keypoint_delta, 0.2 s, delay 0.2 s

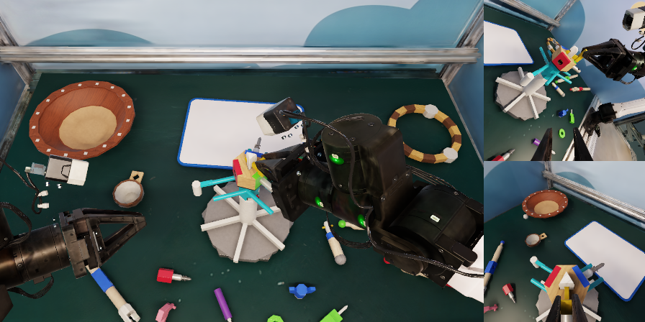R 41 444 283, -61 50 61, 71 0 70, 9. L -148 469 201, 86 24 45, 47 -71 -52, 23. Camera 703, 1 84 54, 100 -1 0

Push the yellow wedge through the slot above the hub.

R491502510505498507492498494 L500500500502497497498503502
